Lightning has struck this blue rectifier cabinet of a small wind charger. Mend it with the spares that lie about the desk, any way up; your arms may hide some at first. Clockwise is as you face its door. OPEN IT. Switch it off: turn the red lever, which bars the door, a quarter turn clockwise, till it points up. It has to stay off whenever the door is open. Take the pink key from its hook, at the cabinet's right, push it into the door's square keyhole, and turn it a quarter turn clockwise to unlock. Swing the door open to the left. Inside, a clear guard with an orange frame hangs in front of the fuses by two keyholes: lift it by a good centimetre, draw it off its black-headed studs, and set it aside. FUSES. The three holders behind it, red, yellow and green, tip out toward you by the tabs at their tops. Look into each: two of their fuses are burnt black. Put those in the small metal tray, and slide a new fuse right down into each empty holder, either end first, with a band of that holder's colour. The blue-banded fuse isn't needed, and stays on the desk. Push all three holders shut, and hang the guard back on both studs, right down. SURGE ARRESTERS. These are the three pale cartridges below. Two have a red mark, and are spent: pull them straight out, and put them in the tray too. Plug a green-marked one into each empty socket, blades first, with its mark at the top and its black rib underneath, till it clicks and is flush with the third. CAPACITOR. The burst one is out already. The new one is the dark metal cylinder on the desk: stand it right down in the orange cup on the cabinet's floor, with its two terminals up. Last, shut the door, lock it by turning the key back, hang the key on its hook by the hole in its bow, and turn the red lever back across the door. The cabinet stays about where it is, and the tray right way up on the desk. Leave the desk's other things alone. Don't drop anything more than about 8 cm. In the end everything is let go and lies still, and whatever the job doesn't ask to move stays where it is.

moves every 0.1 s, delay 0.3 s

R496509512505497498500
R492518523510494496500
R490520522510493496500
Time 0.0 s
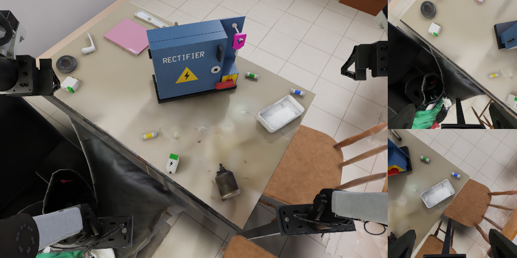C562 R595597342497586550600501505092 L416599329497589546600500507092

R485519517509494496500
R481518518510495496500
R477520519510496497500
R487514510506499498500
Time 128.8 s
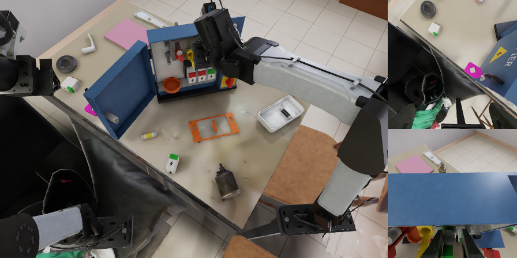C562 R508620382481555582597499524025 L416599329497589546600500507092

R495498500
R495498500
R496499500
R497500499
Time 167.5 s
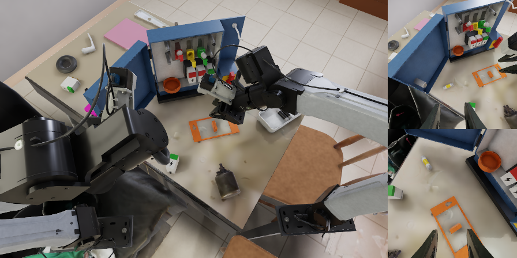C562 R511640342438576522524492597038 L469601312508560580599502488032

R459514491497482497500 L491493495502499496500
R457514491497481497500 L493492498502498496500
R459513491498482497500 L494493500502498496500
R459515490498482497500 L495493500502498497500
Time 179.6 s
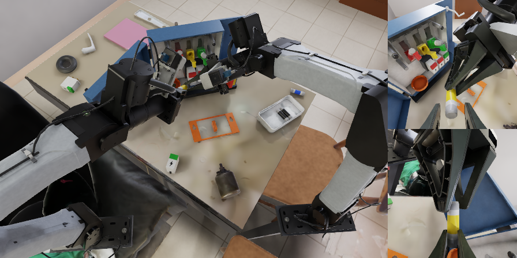C562 R493618345408530474460437567013 L492614340553549569580499439032

L499503502
L500503502
L500503502
L500503501
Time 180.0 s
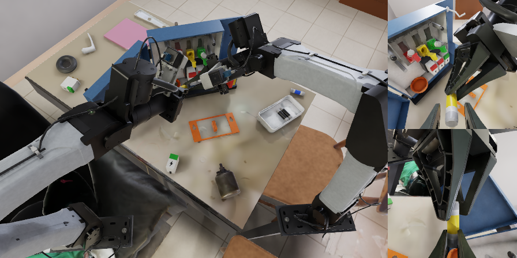C562 R493618345408530474460437567013 L493615341553549569580499440032

L500502501
hold
hold
hold
hold
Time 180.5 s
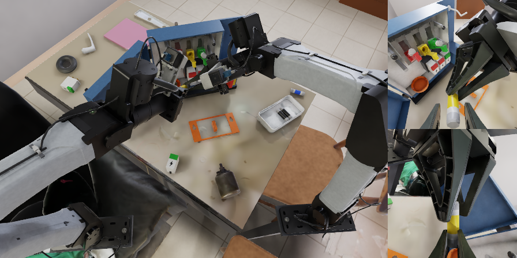C562 R493618345408530474460437567013 L493615341552550570581499441032

hold
L500499500500501500468
L500499500500501500468
L500499500500501500487
L500499499500501500487
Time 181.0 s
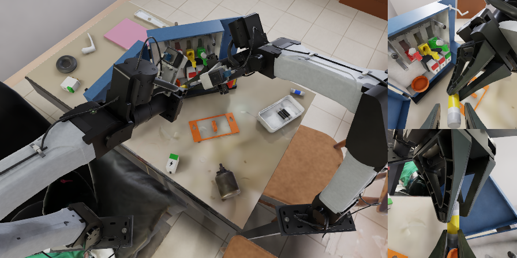C562 R493618345408530474460437567013 L493616342551550570581499441023

L501499499500501500487
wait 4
R501501500500500500518
R500501500500500500518
R500501500500500500514
hold
hold
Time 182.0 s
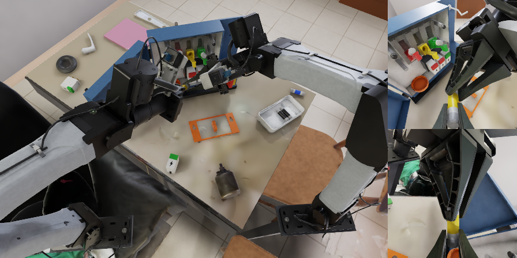C562 R493618345408530474460437567016 L493616341551550570581499441013

hold
R513497505
R525493510501501500500
R533487513502502502500 L497494493
R536482514504502504500 L493490486
R534481506501507504500 L497484490501494499490
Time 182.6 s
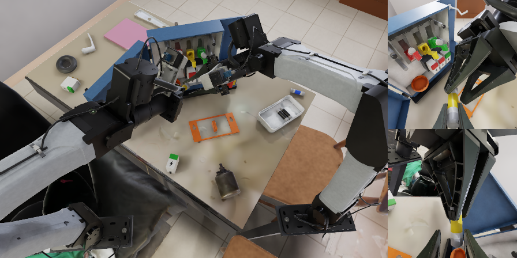C562 R493619344409531473459439568030 L493616341551550570581499441013

R533479502499513505500 L501480499502487498490
R534481495494517504500 L507484510500480498490
R534487492486520502500 L507485519500474497490
R533494493482522500500 L507489523500471498490
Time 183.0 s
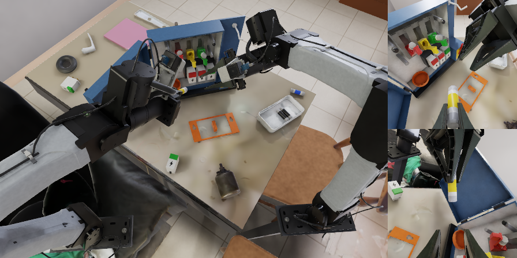C562 R505618349408532479463440571030 L492616338550553569581499442013

R533500495480524499500 L505489524501469497490
R533500497481524499500 L505486524502468497490
R533500498481525499500 L504485523502468497490
R533500498482525499500 L505484523503468496490
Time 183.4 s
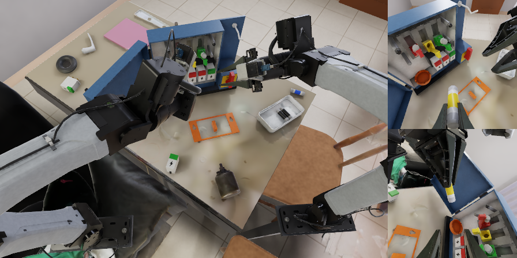C562 R515613348404527496480442579030 L497614342535556575591500458014

R533501499483525500500 L506484523504469495490
R534501500484525500500 L507484522505469495490
R534502501484526500500 L508484521505470495490
R534502500485526500500 L505487525506471495490
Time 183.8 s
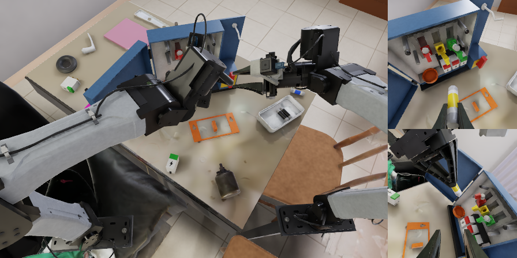C562 R525612347405528514499454589030 L500613348512559580599502483014

R534504500484526501500 L502491529507473495490
R535505500485526501500 L497499530508480495490
R535506500485526501500 L494505530508487496490
R535505500485526501500 L490502522506492498490
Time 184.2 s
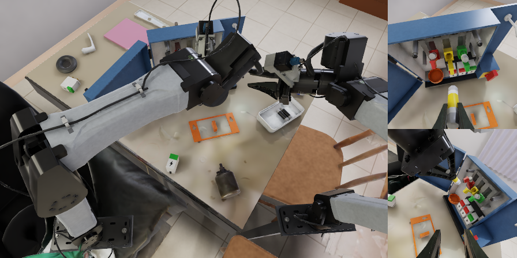C562 R534610346411531532521465591030 L503612354490561579600504509014

R535505500486526501500 L491500513504494500490
R535505501486526501500 L495500505503496502490
R536505501486526501500 L497500504503497502490
R536504501487526501500 L497500504503497502490
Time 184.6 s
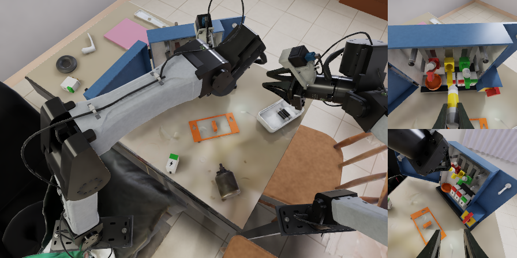C562 R544610346420536548543477587030 L503613361485559580598499520014

R536500502489526500500 L497500504503497502490
R534495502491525500500 L497501503502497502490
R531491503494523501500 L498501502
R527490503496520501500
